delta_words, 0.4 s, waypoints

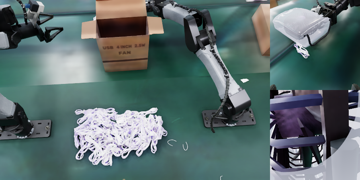R -68 757 806, -94 29 17, 28 96 -8, 41. L -344 661 628, 77 28 57, 60 -1 -80, 85. Camera 809, -1 90 43, 100 2 0

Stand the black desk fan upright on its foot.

R right 19 up 5 near 41 tipaway 1 tipleft 1 close 41 L right 0 tipaway 0 open 1
